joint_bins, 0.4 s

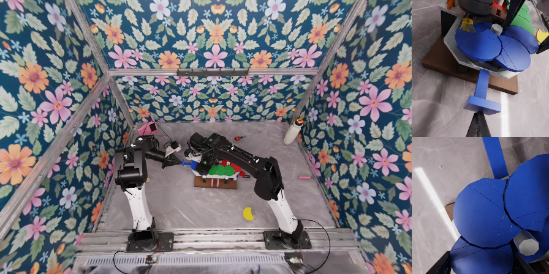R joints 50 129 124 -74 -1 -13, 304 67 114, 7 16 -99, 90 -44 -1, 59. L joints 6 120 84 -69 59 88, 356 198 89, -5 -86 -51, -95 -11 29, 0. Camera -119 62 883, 64 -1 -77, -1 -100 0

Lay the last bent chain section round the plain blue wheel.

128 126 124 130 128 129 188 128 128 128 128 128 128 0
